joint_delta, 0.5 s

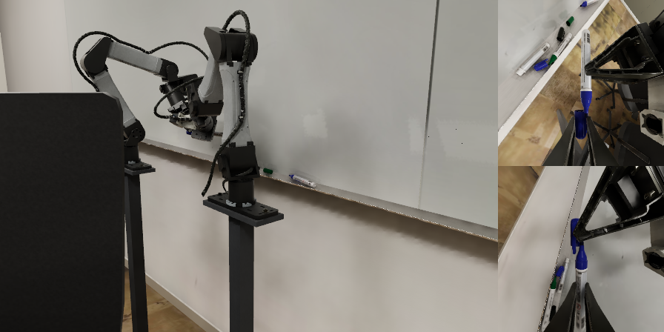R joints 75 93 43 23 25 -66, 185 93 128, 62 67 -42, 43 16 89, 13. L joints -12 63 44 -60 39 34, 164 167 130, 2 -65 -76, -77 -49 40, 17. Camera -624 -1083 330, 63 75 -22, 77 -64 0

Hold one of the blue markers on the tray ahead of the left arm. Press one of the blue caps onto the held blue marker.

R493489495494500489487 L510502496481511511483
